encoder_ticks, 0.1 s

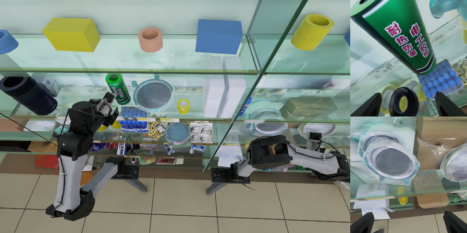R joints -98 87 75 -78 -54 -94, 103 -587 225, 81 -11 -57, -10 -99 6, 92. L joints -10 40 76 -60 -7 29, 207 297 385, 91 -3 -42, -26 -83 -50, 74. Camera -198 -26 971, 52 3 -86, 4 -100 -2
930,3037,2907,1156,1432,973,92,1932,2507,2911,1364,1971,2384,74

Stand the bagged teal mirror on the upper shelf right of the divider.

930,3037,2907,1156,1432,973,92,1764,2457,2843,1487,1793,2481,68
